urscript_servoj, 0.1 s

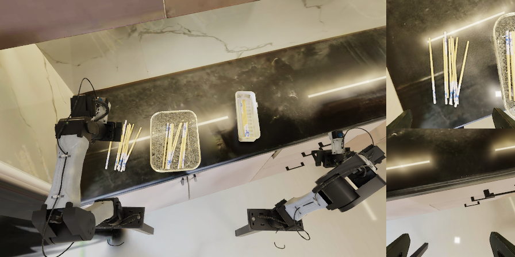R joints -57 98 52 -23 -37 -57, 270 -544 63, 65 9 -75, 12 -99 -1, 91. L joints 6 71 70 -65 4 8, 276 330 217, 41 -2 -91, -4 -100 0, 91. Camera -110 11 996, 46 1 -89, 1 -100 0
servoj([-0.9969, 1.7132, 0.9043, -0.4066, -0.6389, -0.9896]) # right
rq_move(3) # right
servoj([0.1068, 1.2349, 1.2188, -1.1375, 0.0620, 0.1345]) # left
rq_move(4) # left

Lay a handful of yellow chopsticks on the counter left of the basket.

halt
